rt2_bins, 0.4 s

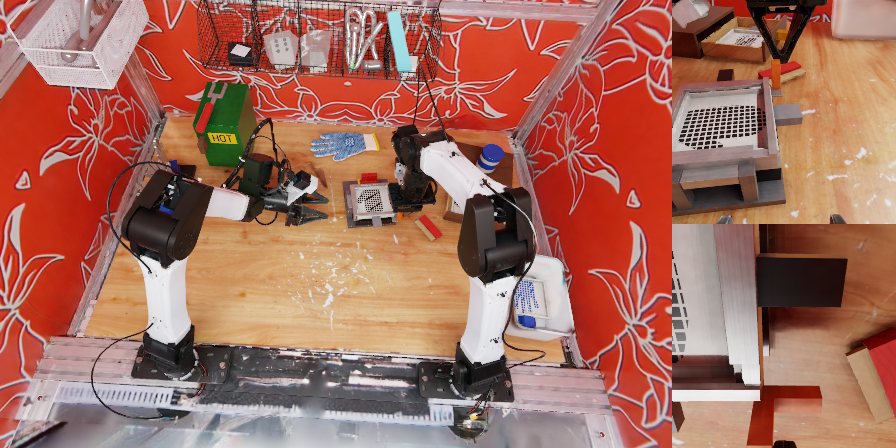R 381 -179 80, 0 -1 -100, 17 -98 1, 0. L 372 28 91, 4 -97 -26, -100 -4 0, 43. Camera -118 -13 857, 50 1 -86, 6 -100 2

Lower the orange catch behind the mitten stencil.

0 126 144 115 129 125 129 255 128 128 128 128 128 128 134
